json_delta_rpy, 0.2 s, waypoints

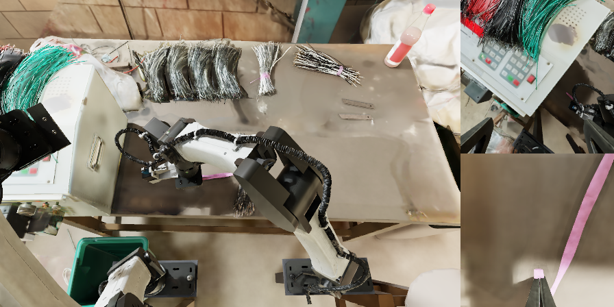R 254 136 13, 0 6 -100, 99 13 1, 1. L 184 344 351, 45 32 -83, 58 -81 1, 94. Camera -4 25 715, 43 -1 -90, -1 -100 0

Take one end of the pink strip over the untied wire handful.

{"right": {"position": {"x": -7.7, "y": 2.6, "z": 7.0}, "rotation": {"roll": -4.3, "pitch": 0.4, "yaw": 2.1}, "grip": 0.00}, "left": {"position": {"x": 0.5, "y": 0.7, "z": -1.0}, "rotation": {"roll": -0.1, "pitch": 0.2, "yaw": 0.0}}}
